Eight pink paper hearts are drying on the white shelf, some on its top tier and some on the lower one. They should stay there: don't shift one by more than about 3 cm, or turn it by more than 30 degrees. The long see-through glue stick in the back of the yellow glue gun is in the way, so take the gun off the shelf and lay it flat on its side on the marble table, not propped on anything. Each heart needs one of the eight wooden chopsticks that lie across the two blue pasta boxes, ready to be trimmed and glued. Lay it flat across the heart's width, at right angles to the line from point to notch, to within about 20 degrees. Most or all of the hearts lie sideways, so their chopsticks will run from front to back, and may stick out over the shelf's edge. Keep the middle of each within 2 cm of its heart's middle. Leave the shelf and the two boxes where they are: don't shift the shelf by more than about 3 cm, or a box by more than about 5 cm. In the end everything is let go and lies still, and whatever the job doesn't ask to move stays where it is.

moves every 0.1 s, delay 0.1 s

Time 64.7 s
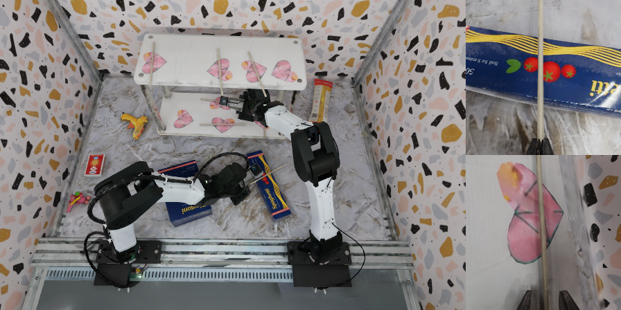C563 R510715419462568563520440577023 L519729340558573535552500415004

R501483487 L496501497499500502500
R502487491 L495496497498500503500
R504492492 L495492496498500503497
R504493492 L498480499500500501497
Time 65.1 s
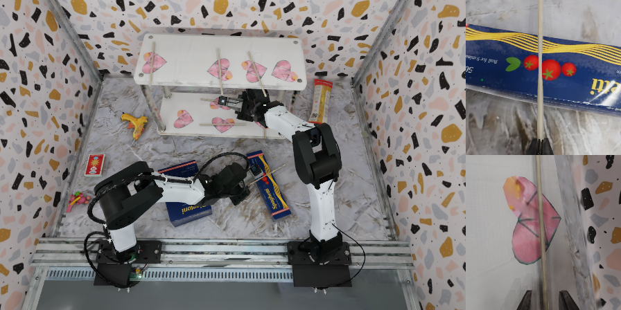C563 R509713418461567563520439577023 L519729339557574535552500415004

R504493492 L502469501501500499497
R503492493 L503471502
R502493496 L504475502502500497497
R501496498 L503483501
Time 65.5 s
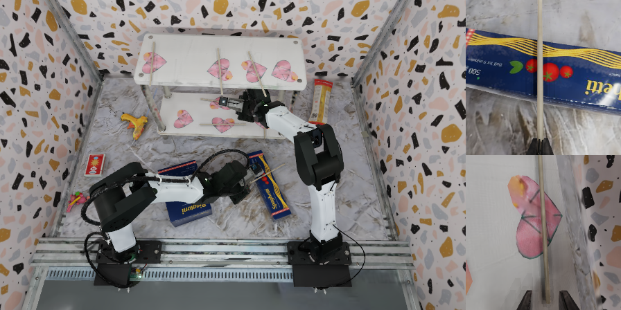C563 R510711416462567563520440577023 L519725339557574535552500415004

L501487500
R500504499 L501487501
R500503499 L502487501
R500502500 L502487501
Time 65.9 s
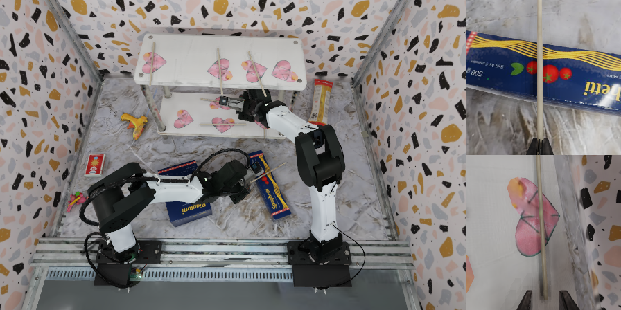C563 R510711416462568563520440577023 L519724339557575535552500415004

R500502500 L503489501
L502493501
L502498501
L500500500
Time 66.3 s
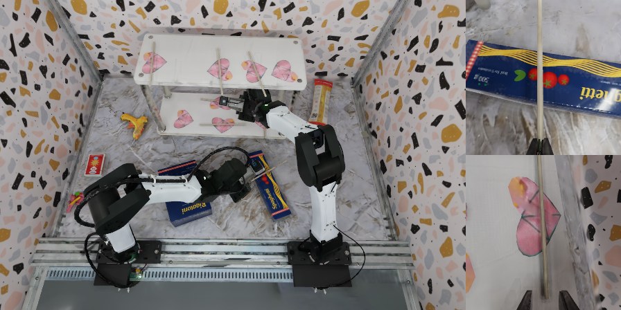C563 R511711416462568563520440577023 L519721340558573535552500415004

L500501500
L487499498498499502497
L474498497497498503497
L453491501497495503497
L436490503497492503497
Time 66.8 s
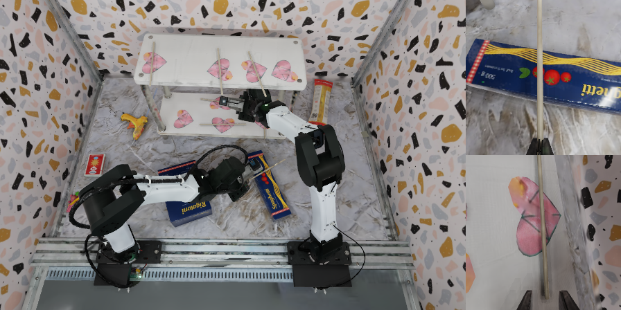C563 R511711416462568563520440577023 L514718340558573537554500416004

L425490509498488502497
L422490513499486501497
L421493523499481501497
L420496531499478501497
